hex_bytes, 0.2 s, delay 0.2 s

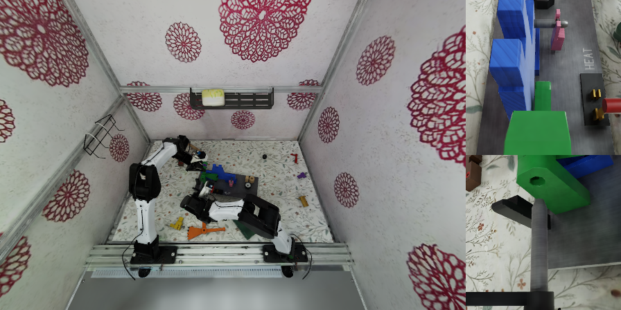R -189 807 391, -29 57 77, 80 59 -14, 16. L -164 752 520, 75 65 -13, -18 1 -98, 14. Camera 887, 0 77 64, 100 0 0

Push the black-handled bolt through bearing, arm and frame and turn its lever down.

8027FF7FA800800800FF9805800800800800800FFF
